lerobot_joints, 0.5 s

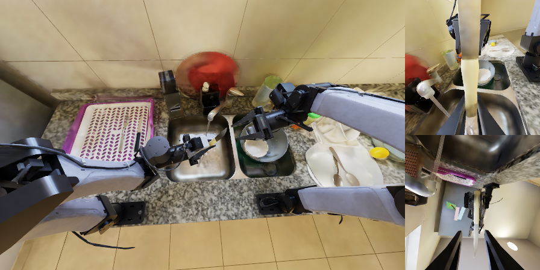R joints 6 89 59 -65 -71 70, 223 -119 196, -14 94 -31, -95 -21 -22, 41. L joints -51 97 22 68 21 14, 207 -38 138, 30 -95 -13, -94 -27 -20, 17. Camera 49 12 562, 42 -5 -91, -5 -100 3
{"right_j1.pos": 6.2, "right_j2.pos": 88.9, "right_j3.pos": 58.7, "right_j4.pos": -65.4, "right_j5.pos": -71.1, "right_j6.pos": 70.2, "right_grip.pos": 44, "left_j1.pos": -51.2, "left_j2.pos": 97.0, "left_j3.pos": 21.8, "left_j4.pos": 68.4, "left_j5.pos": 21.0, "left_j6.pos": 13.8, "left_grip.pos": 19}

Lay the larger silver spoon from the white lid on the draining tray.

{"right_j1.pos": -22.1, "right_j2.pos": 86.7, "right_j3.pos": 61.0, "right_j4.pos": -87.3, "right_j5.pos": -38.6, "right_j6.pos": 69.0, "right_grip.pos": 46, "left_j1.pos": -34.1, "left_j2.pos": 56.5, "left_j3.pos": 22.0, "left_j4.pos": 2.6, "left_j5.pos": 32.2, "left_j6.pos": 10.4, "left_grip.pos": 0}
